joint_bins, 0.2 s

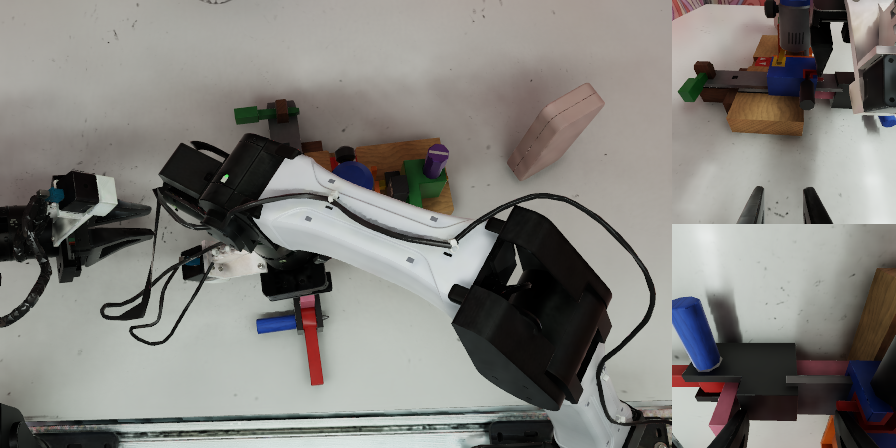R joints 58 122 97 -75 6 -39, 210 -2 61, 2 -20 -98, 99 13 0, 55. L joints 8 93 35 -26 68 83, 253 180 77, 18 -91 -36, -98 -19 0, 22. Camera 0 0 854, 31 -5 -95, -3 -100 4

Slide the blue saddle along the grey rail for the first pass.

127 129 128 130 128 127 166 128 128 128 128 128 128 63
